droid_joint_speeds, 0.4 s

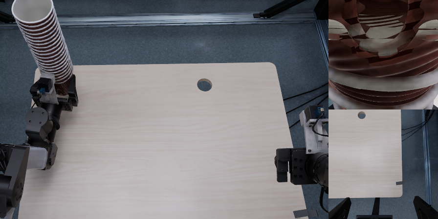R joints -12 76 97 -84 -6 -12, 272 -349 315, 47 1 -88, 2 -100 1, 95. L joints -8 141 73 71 0 -1, 610 223 102, 99 -14 6, -14 -99 0, 78. Camera -10 -19 1091, 46 -5 -89, -3 -100 4

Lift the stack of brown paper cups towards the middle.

[0.00, 0.00, 0.00, 0.00, 0.00, 0.00, 0.00, 0.00, 0.01, 0.01, 0.00, 0.00, 0.00, 0.19]
